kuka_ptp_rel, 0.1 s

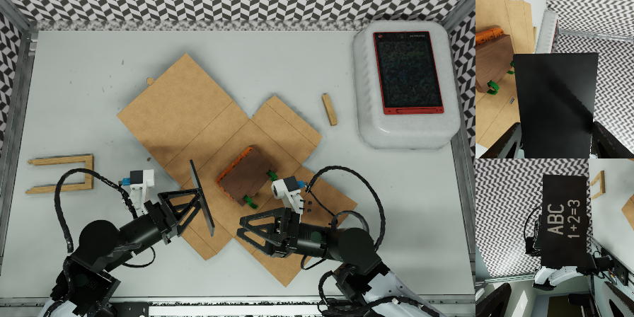R joints 39 71 18 56 -41 101, 188 -11 207, 18 98 2, -16 5 -99, 91. L joints -29 54 20 22 27 -89, 241 81 190, 53 -82 -20, 19 -11 98, 68. Camera 155 7 851, 25 -1 -97, -1 -100 1

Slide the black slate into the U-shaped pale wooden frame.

R: PTP_REL {A1 0.12, A2 0.05, A3 -0.19, A4 0.34, A5 0.39, A6 0.06}
R: GRIP(91.6)
L: PTP_REL {A1 -0.25, A2 -0.08, A3 -0.03, A4 -0.02, A5 -0.25, A6 -0.04}
L: GRIP(53.1)
